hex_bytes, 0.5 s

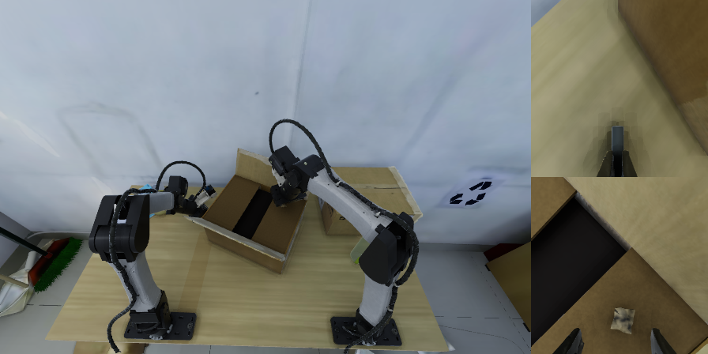R 76 612 459, -13 93 34, 93 0 36, 54. L -226 787 519, 49 80 36, 62 -2 -79, 8. Camera 810, 2 74 68, 100 -2 0

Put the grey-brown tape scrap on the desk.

7D880F8947FE7FE80170E7E18058217F97FB808FFF
